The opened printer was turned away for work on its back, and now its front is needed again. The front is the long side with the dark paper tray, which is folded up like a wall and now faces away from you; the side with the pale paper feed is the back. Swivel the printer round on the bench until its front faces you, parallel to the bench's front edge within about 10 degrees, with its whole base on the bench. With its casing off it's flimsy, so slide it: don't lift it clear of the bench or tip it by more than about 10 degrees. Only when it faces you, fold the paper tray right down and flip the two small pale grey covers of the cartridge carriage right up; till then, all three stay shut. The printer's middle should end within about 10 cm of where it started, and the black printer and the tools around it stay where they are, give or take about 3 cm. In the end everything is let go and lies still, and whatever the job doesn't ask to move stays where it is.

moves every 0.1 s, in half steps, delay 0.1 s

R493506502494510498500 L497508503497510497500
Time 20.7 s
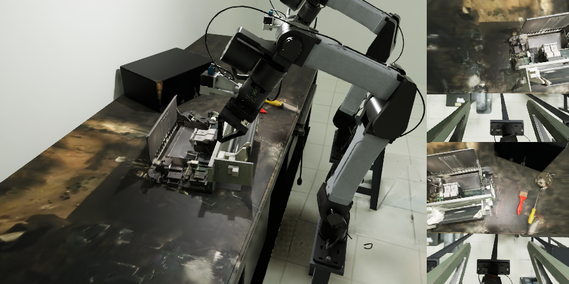C533 R554613553456589515535502594092 L503612426454587517536501593092

R486514501490520497500 L495516509494520495500
R469530503481546489487 L489536519486546491487
R456544502473566485487 L484552528485570487487
R444554505475592484482 L485568537483592486483
R440552506480608486488 L487574544486606486488
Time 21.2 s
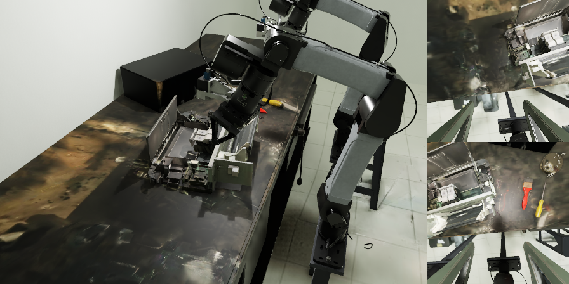C533 R548622551469594511556509582074 L500620429465592520559505580074

R438548502489618491483 L491574545492614491483
R438548502495624493488 L492570546498618493488
R439550495505624497483 L497568547507618498483
R438550492514624502488 L498566546513618500488
R437550488522614505486 L497564550519608503486
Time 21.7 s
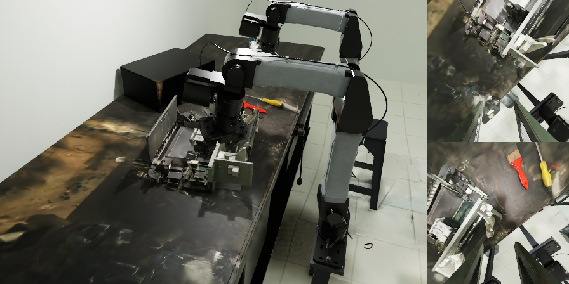C533 R535637546492598519595503530046 L498635436491595531597501524046

R431548489526604509491 L493562554521596502492
R422546489523580509493 L486562566520572501494
R414546490521560510500 L478562578518552500500
R417546490516540509500 L479560590514532499500
R421546488513524506500 L482558592511518496500
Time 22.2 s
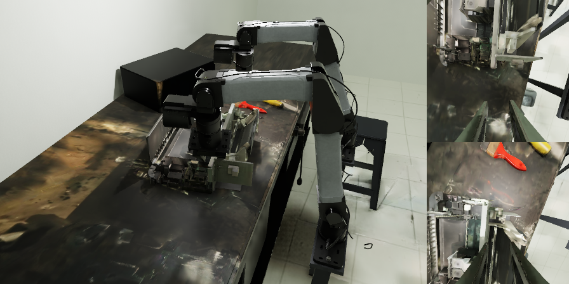C533 R520650541503596529599501486035 L494648446506592538598501481036

R438534492510514503500 L492546574508508494500
R453522497509510505500 L499534557508502491500
R472508502509506505500 L503520534508498491500
R482496506509504505500 L503512524506498492500
R485494506509504505500 L504508519505498494500
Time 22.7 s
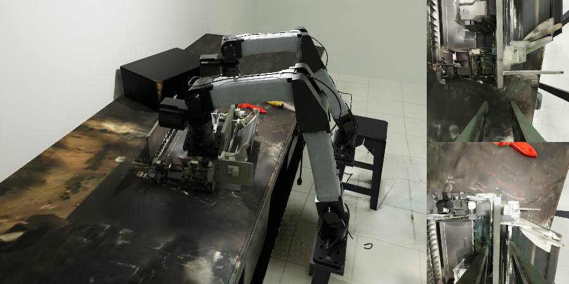C533 R513656539505595530598501481035 L492654454508592538597501478036

R484494507509504505500 L504508519507500495500
R486496507507502504500 L503508518507500495500
R486496507507502504500 L504506517507500495500
R488496505507502504500 L504506517505500494500
R488496505507502504500 L504506517507502495500
R488496505507502504500 L504506517507502495500
R488496505507502504500 L504506517507502495500
R488496505507502504500 L504506517507502495500
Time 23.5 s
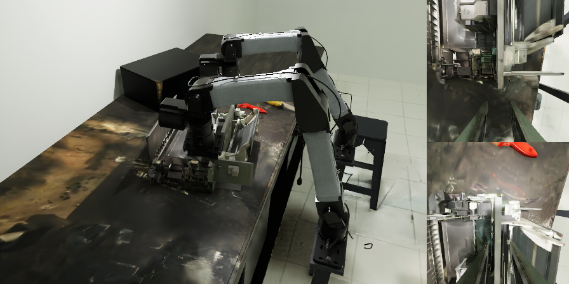C533 R513656539504595530598502480035 L492654455508592538598500478036

R490498505506500502500 L504506517507502495500
R493500505 L504506517507502495500
R497500503 L504504514505502497500
L504502511
L502500507
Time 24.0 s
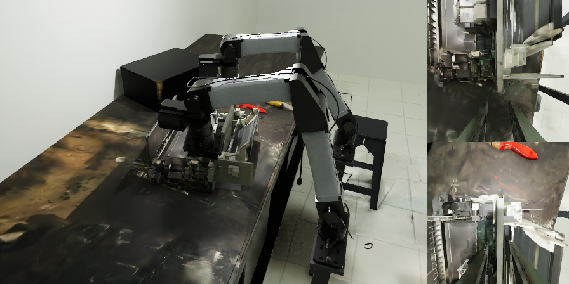C533 R512656539504595532598503480035 L492655456510591540597499478036

hold
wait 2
R499506502 L502514504
R503510503 L505524507
R508526506 L511544512
R512542510 L513556516
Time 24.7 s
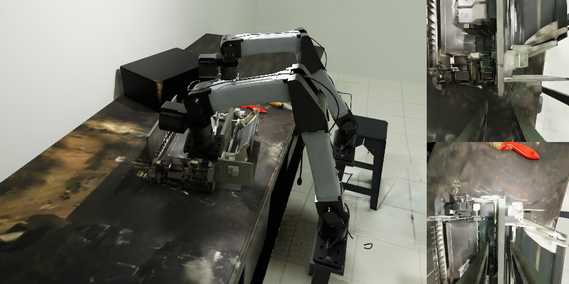C533 R511657540502594533598505480035 L492659458509591541597500477036

R518550516 L514560520
R520546520 L512558520
R520532520 L510546516
R520518522 L509538511497496495500
R514500517500500500491 L506520505498496496491
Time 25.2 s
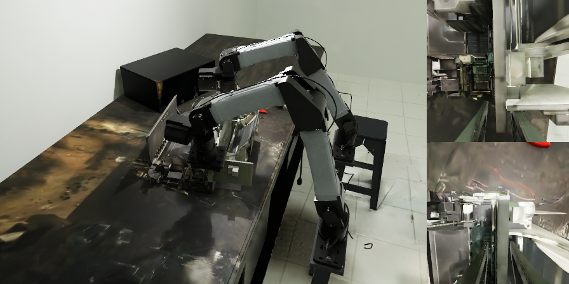C533 R512669541505594533598502480035 L494671462510591541597500476036

R515490513500500500491 L502508501498496499491
R512486510500498500482 L501502498498498499482
R512488510500498500482 L500500497498498499482
R512486510500498500486 L498500499500498500486
R507486511502498504490 L497500500500498500490
